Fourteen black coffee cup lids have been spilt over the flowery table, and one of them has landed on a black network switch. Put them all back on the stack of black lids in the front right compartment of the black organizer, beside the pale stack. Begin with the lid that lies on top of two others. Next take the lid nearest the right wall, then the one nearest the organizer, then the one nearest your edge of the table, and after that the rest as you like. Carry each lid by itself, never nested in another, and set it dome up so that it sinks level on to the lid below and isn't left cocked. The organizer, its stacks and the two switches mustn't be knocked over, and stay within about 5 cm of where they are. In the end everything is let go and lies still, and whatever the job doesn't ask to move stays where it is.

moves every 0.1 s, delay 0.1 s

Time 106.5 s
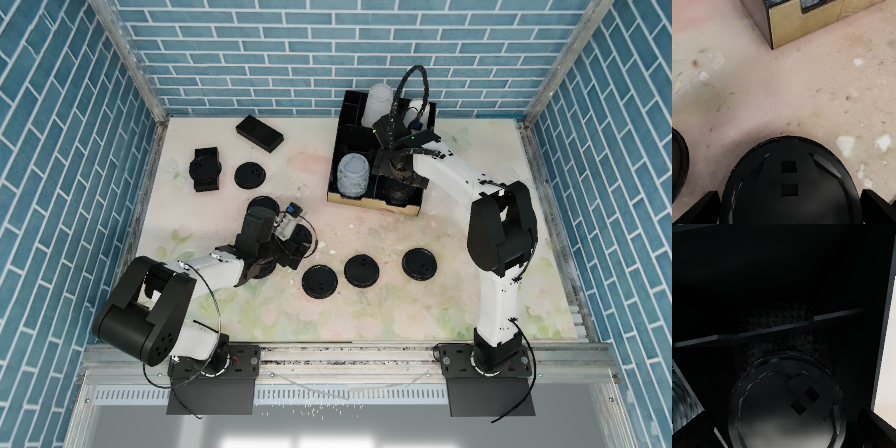C562 R549707402517588545594499466094 L480722362545570556578500437089

R508440491508485503500 L527477507497497501500
R508447491508486503500 L518486505497496502500
R515461486507486502500 L518492506496495502500
R520480481504487500500 L521493508496495502500
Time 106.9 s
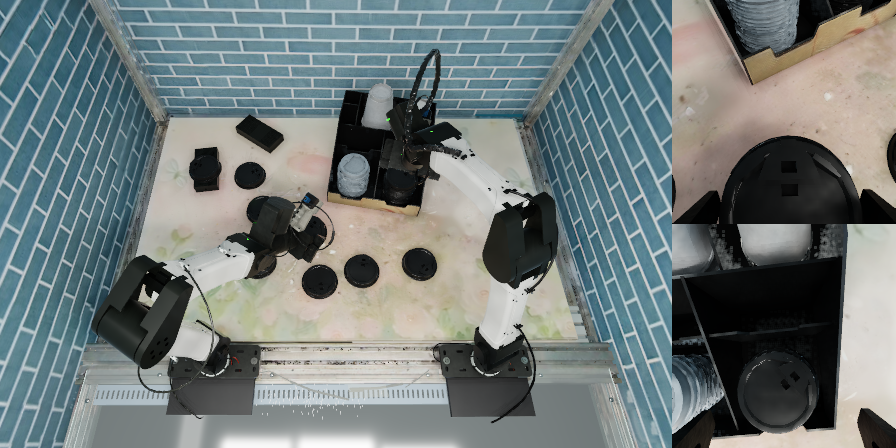C562 R552693400509585552597504477094 L490715363545571555578499437089

R527494474502486499500 L531488511498495501500
R529492475503486500500 L535484514500495501500
R527489478505485501500 L534483516500494501500
R525489479506485501500 L532484517500494501500
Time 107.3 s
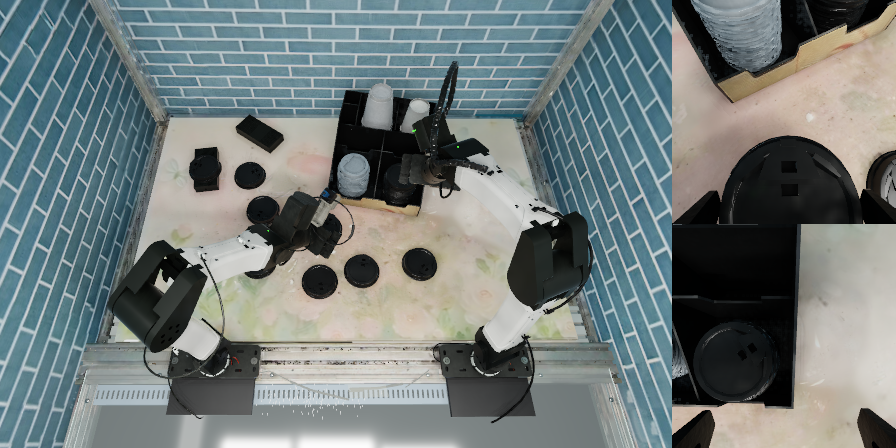C562 R563696390506587549599500486094 L500713365544572554578499438089

R523493480506484501500 L531485517500494501500
R523497479506484500500 L531486517500494501500
R523500480505483500500 L531486517500494501500
R523502480505483500500 L531486518500494501500
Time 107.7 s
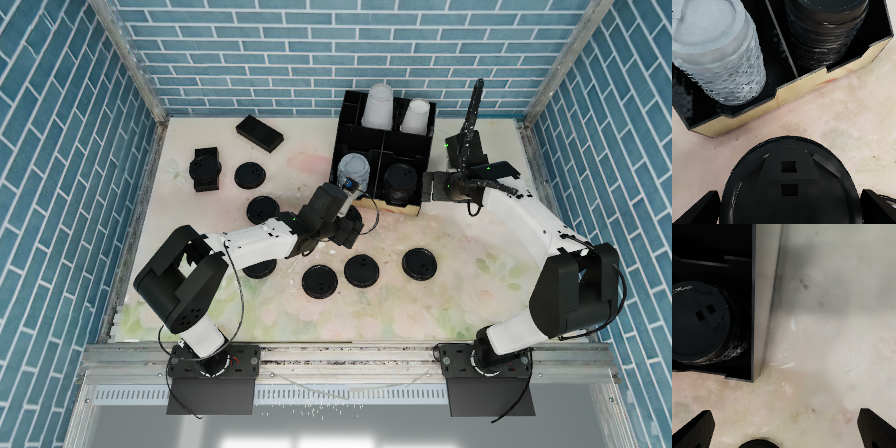C562 R573698381501587549600500498094 L513709370542572556580499440089

R512497490505486501500 L519489513499495501500
R512500491504493501500 L515491512499496501500
R515504492502498501500 L513492512499496502500
R523511485499503501500 L518491514500496502500
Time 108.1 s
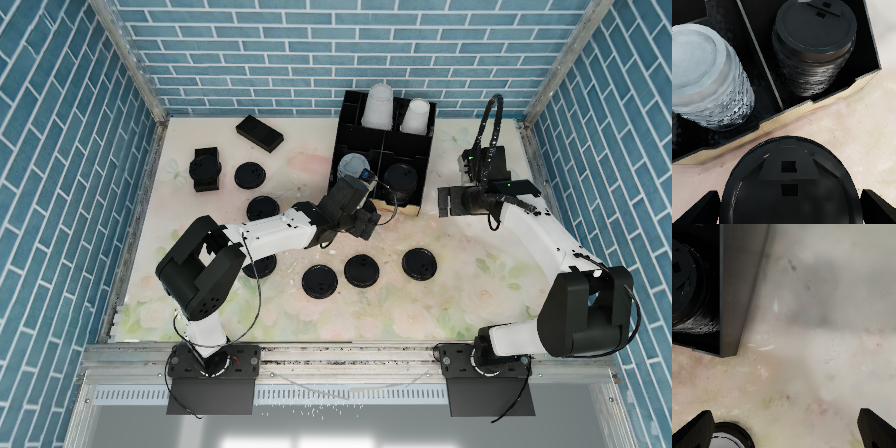C562 R581702375497587549600499507094 L521707374541572557582499443089

R519505490500503501500 L514491510500497502500
R507496497 L517490512500497501500
R498490502504499501500 L521489516500497502500
R496490503505499502500 L526488521500497501500
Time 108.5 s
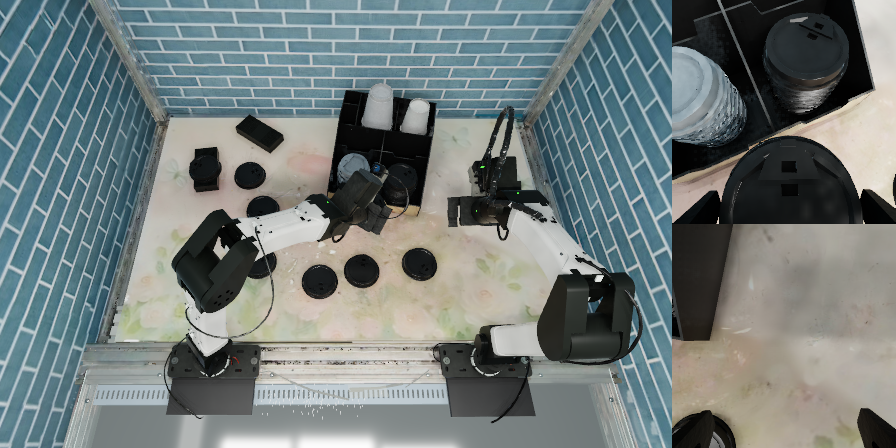C562 R587707371499589545600499503094 L527706377539572557583499444089

R496490503504499501500 L524489519500497502500
R497490503504499501500 L517491515500497502500
R497492503503499501500 L508494510499497503500
R498494503 L505495508499497503500
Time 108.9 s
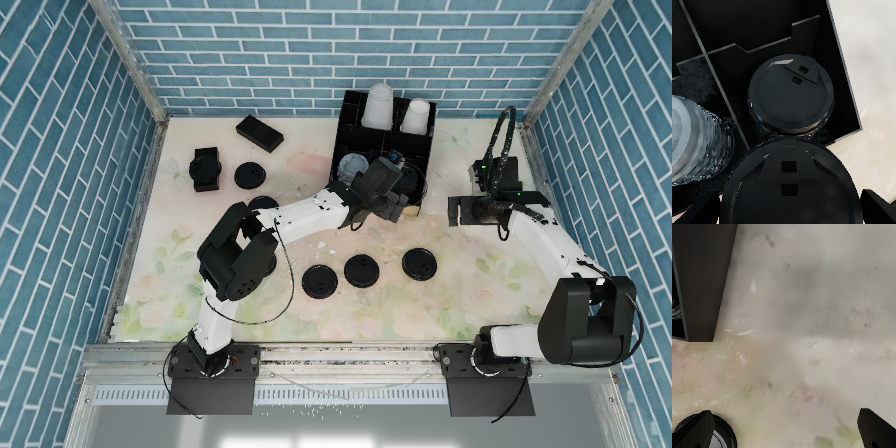C562 R587705371499588547600499503094 L536703383539571558584499445089

R499496503 L505495508500497502500
R499497502 L506494509
R500497502 L506495508
R500497502 L506494508
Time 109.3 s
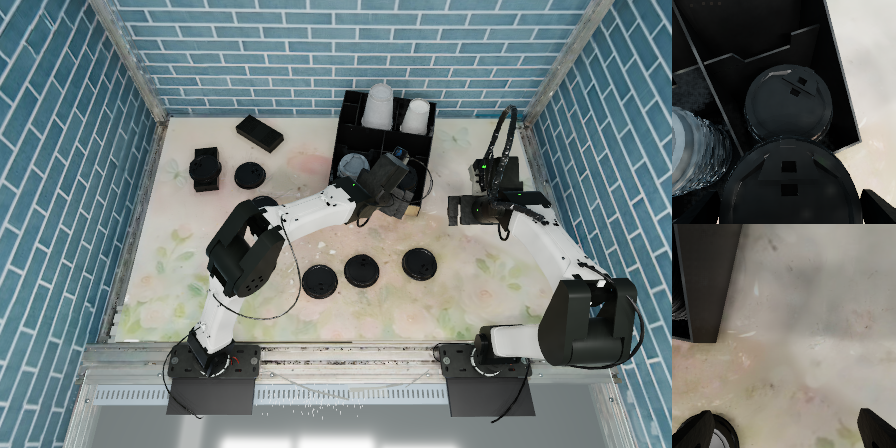C562 R586705371498588547600500504094 L539703385538572558585499447089

R500497502 L506493508
R500497502 L506493508
R500497502 L504493507
R500498502 L502495505
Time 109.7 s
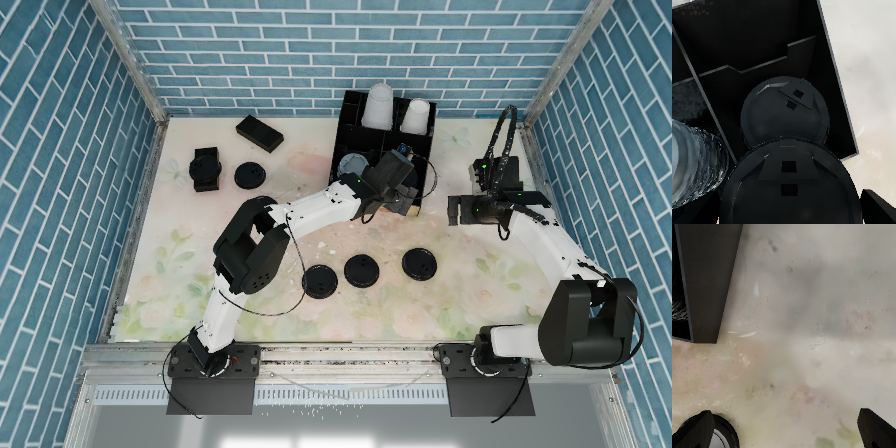C562 R586704371498588548600500504094 L542702388538572559585499447089

L499496503
L499496502
L499495502
L499495502
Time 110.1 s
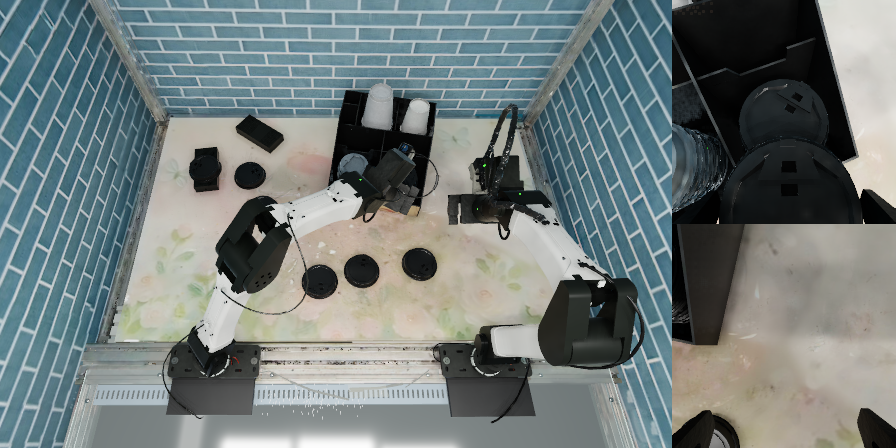C562 R586704371498588548600500504094 L542702388537572558585499447089

L499495502
L499497501
hold
hold
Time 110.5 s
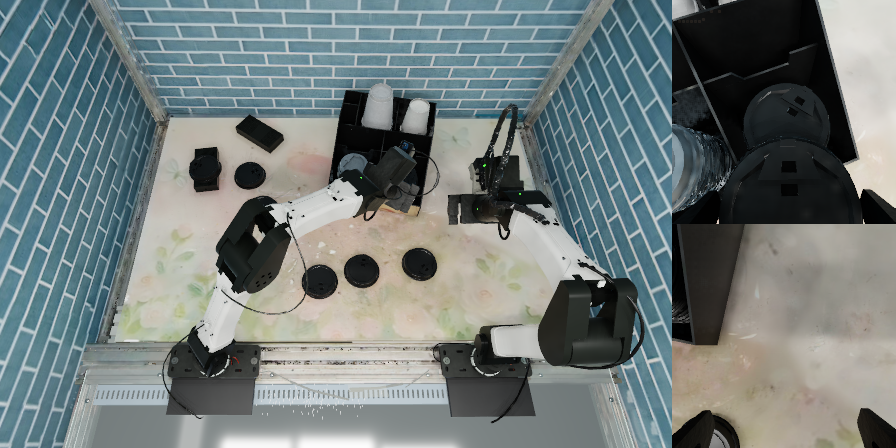C562 R586704371498588548600500504094 L541701388536572559585500448089

hold
hold
hold
L503507507497501503500
L505514514494502506500
